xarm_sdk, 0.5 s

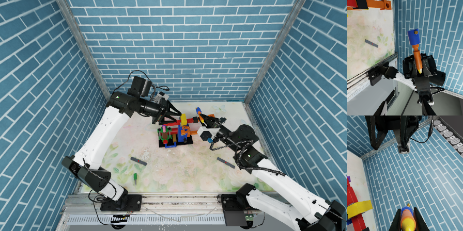R 270 -85 377, 69 72 12, 25 -39 89, 13. L 257 26 399, 1 -89 -45, 5 -45 89, 42. Camera -123 35 861, 64 0 -77, 0 -100 -1
right.set_servo_cartesian([270.0, -84.9, 377.2, 82.5, -26.5, 139.5])
right.set_gripper_position(120)
left.set_servo_cartesian([256.7, 26.2, 398.9, 116.9, 2.6, 1.7])
left.set_gripper_position(381)

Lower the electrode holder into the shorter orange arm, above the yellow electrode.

right.set_servo_cartesian([217.0, -56.7, 389.4, 66.5, -14.2, 152.9])
right.set_gripper_position(0)
left.set_servo_cartesian([256.7, 26.2, 398.9, 116.9, 2.5, 1.7])
left.set_gripper_position(374)
